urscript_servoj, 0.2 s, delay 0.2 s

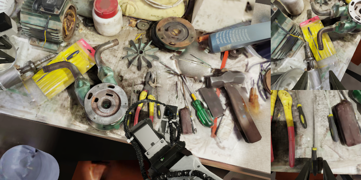R joints 53 100 48 -21 22 48, 250 -81 18, 47 0 -88, 3 -100 2, 23. L joints 24 100 82 -67 36 80, 349 355 165, 30 -50 -81, -85 -53 1, 37. Camera 72 -44 806, 37 9 -93, 23 -97 0
servoj([0.9287, 1.7376, 0.8368, -0.3590, 0.3877, 0.8372]) # right
rq_move(194) # right
servoj([0.4108, 1.7477, 1.4358, -1.1633, 0.6199, 1.3934]) # left
rq_move(155) # left

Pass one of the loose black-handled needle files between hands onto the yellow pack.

servoj([0.9275, 1.7663, 0.8236, -0.3041, 0.3906, 0.8350]) # right
rq_move(195) # right
rq_move(157) # left
